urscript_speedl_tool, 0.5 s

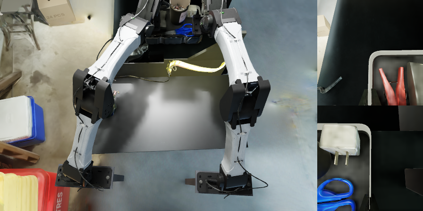R 176 711 564, -3 82 57, 100 1 3, 3. L -38 711 598, -1 67 74, 100 0 2, 6. Camera 876, 1 95 32, 100 -1 0

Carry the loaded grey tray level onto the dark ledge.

speedl(in_tool([0.000, 0.000, 0.000, 0.00, 0.00, 0.00]), a=5) # right
rq_move(255) # right
speedl(in_tool([0.003, -0.003, 0.000, 0.00, 0.00, 0.00]), a=5) # left
rq_move(255) # left
